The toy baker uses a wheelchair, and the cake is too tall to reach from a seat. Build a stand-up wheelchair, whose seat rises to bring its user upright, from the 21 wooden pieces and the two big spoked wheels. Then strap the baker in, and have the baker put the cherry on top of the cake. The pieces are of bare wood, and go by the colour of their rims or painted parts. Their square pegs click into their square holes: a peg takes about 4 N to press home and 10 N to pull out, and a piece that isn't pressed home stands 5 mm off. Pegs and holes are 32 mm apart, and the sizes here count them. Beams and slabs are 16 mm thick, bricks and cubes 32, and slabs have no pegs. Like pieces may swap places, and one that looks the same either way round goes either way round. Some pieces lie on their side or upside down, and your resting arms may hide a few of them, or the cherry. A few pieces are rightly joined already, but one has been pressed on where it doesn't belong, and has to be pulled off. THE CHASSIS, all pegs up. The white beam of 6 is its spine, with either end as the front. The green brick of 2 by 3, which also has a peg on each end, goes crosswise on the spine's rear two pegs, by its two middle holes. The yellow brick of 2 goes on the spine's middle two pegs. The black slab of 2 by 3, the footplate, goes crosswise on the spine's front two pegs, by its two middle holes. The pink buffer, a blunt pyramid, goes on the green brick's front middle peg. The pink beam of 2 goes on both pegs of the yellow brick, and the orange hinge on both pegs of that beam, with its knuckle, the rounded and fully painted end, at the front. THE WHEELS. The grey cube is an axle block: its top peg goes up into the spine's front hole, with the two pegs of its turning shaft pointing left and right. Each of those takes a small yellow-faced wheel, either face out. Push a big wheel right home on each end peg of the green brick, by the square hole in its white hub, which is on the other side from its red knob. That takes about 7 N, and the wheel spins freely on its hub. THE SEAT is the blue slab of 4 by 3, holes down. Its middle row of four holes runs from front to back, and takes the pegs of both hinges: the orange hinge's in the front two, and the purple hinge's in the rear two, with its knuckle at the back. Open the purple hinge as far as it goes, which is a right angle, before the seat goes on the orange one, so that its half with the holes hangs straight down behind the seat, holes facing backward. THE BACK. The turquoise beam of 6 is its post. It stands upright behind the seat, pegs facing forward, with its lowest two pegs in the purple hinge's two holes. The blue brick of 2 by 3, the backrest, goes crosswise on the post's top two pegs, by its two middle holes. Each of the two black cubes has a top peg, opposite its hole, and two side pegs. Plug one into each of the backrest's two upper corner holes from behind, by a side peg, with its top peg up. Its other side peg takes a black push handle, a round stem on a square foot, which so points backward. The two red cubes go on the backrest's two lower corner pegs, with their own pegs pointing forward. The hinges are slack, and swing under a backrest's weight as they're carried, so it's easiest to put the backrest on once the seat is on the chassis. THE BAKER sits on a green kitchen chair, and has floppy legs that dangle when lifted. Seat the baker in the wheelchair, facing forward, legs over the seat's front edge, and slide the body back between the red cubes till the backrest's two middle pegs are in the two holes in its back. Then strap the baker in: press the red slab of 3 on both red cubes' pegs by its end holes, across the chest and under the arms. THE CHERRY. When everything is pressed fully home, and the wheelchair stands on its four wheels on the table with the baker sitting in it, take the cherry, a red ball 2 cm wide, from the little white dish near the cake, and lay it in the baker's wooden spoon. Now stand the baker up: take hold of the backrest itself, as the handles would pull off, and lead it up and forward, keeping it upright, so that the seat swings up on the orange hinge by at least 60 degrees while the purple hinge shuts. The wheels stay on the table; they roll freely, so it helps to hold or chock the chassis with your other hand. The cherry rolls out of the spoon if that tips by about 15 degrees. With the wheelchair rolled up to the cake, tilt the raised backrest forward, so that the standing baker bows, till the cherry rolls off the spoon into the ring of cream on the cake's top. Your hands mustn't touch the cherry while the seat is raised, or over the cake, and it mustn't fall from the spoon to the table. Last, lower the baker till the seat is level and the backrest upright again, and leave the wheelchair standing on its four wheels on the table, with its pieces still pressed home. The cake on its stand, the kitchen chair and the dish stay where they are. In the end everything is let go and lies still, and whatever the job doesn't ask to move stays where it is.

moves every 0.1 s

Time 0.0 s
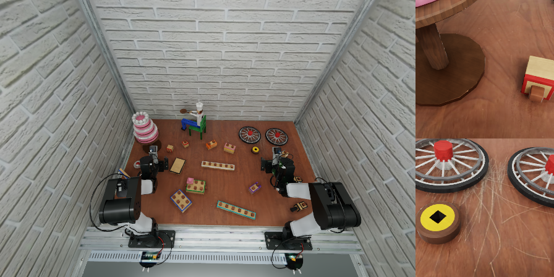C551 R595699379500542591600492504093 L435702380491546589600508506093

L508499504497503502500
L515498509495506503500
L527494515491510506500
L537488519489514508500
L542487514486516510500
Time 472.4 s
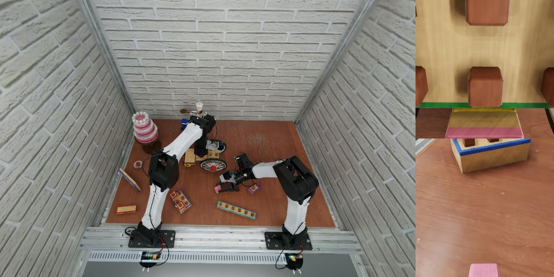C551 R520710336413540469467500594030 L498691378499600507498507400031

L502504489494501500490
L502504489494501500490
L502504489494501500490
L502504489494501500490
L502504489494501500490
L502503491495501500490
L502503492496501500490
L501503494497501500490
L500503497
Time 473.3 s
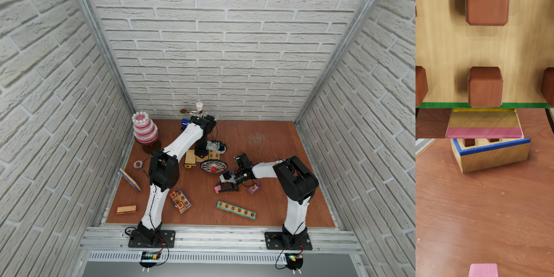C551 R520710336413539469467500594030 L499691376500600504497504400031

L500503497
L499503497
L499503497
L499503497
L499503497
L499503497
L499503497
L499503497
L499503498
L499502498
L499502499
L499502499
hold
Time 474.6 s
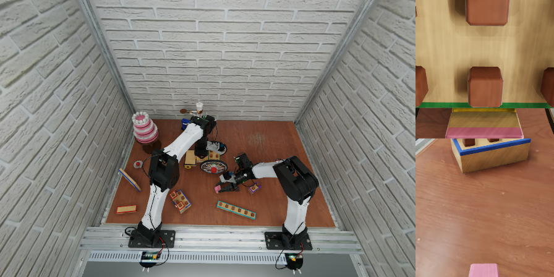C551 R520710336413539469467500594030 L499692375500600503497503400031

R500503500 L500505500
R500505500 L500507500
R500505500 L500507501
R500504501 L501507502
R499504501 L502506504
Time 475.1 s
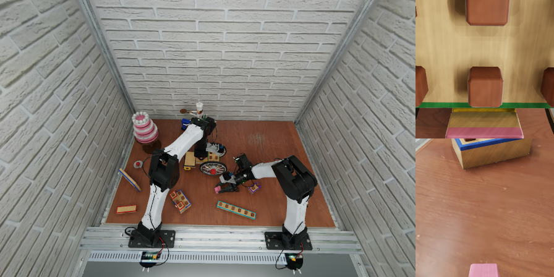C551 R520712336414540469467501594030 L498694374499600501497501400031

R499504501 L502506505
R499504501 L502505504
R499502501 L501504505
L500503504
L499503504
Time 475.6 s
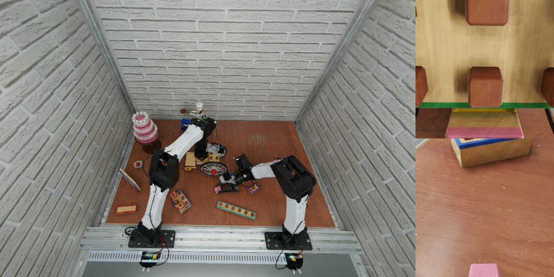C551 R520712336413539469467501594031 L499695374500600501497501400031

L499503503
L499504503
L499503504
L499503504
L499503504
L499504503
L499504504
L499504503
L499504503
L500503503
L499503504
L499504504
L499503504
L499503504
L500503504
L499503504
L499504504
L499503504
L499503504
L500503504
L500503504
L500503504
R501501500500501499523 L499503504501500501514
R501501500500501499523 L499504504501500501514
R500501500500500499521 L500503503501500501513
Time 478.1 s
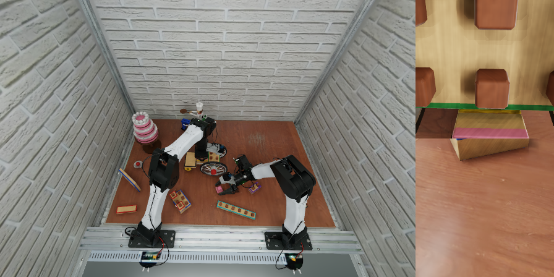C551 R520714336414541470468500595052 L499695375501600502497502400043

R499495499 L499503502
R498492499499499503500 L498503501
R498490499499499503500 L498503501
R497489499499499504500 L498503501
R497477497499499504500 L498491501
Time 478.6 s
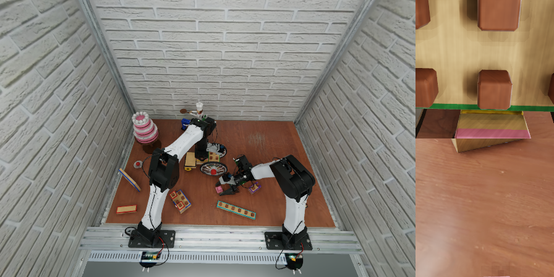C551 R520715336415543471468501595053 L500695375501600503497503400044

R497465496499499504500 L498479501
R498448486499499504500 L497459499503499499500
R498433477499499505500 L494450496505499498500
R499439475500499501500 L487453488504499499500
R500454478500500496500 L482452483504499499500
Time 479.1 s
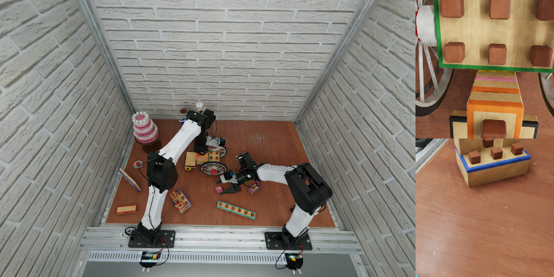C551 R520701333414544474469497595053 L500679375505599510497510401044

R502470483499501492500 L476456478502499500500
R504481491500502488500 L470464478500496501500
R505484498503502486500 L466471479499493502500
R503484502505501488500 L466480483497491503500
R505486504506500486500 L465491489497485503500
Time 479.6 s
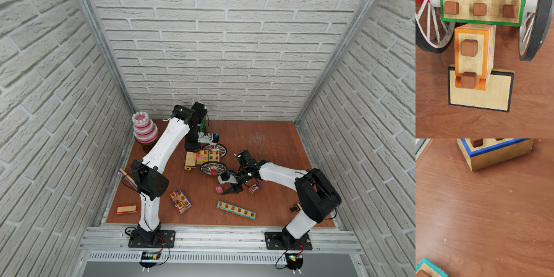C551 R522699332423560478473501596053 L491663368507599515501515401044

R507487505507499484500 L464501494496479502500
R511489508508498482500 L462507498496474502500
R515493510508498480500 L461506501498472502500
R517499510506497478500 L463504501499471501500
R517503509505496478500 L464503501501471501500
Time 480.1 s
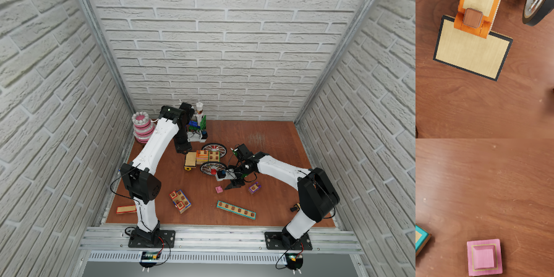C551 R527700339442580486473498596053 L478663366504599512529510405044

R514502506503495480500 L465503502502471501500
R513499503503495483500 L465504502502470501500
R508494499501496490500 L465505501502470501500
R504492495500497495500 L465506501502470501500
R500490494499497499500 L465506499502470500500
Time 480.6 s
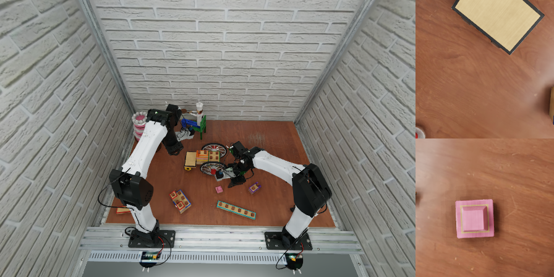C551 R532703342459590488470500595053 L466664365501599514559511420044

R497489494499497502500 L465506499502470500500
R494488495499497503500 L465506498502470500500
R493488495499497504500 L466506497502470501500
R493487495499498504500 L467508495502471501500
R493487495499498504500 L467508494502471501500
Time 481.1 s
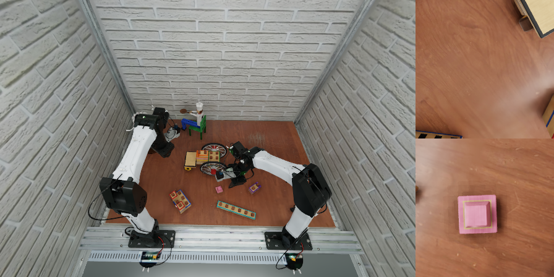C551 R532703341460591488470500595053 L455666362498599515583510445044

R493487495499498504500 L467508494503470501500
R493487495499498504500 L467508494503470501500
R493487495499498504500 L468509493503470501500
R493487495499498504500 L468509492503470501500
R493488496499498504500 L469509491503470501500
